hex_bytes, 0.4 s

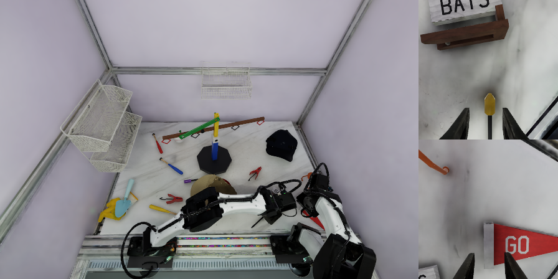R 471 845 292, 27 94 20, 52 3 -85, 34. L 280 849 266, 28 94 21, 59 1 -81, 39. Camera 885, 1 77 64, 100 -1 0

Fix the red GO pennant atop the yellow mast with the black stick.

7A18398997CC7A67FCA257B582989E80A7DC7E4985
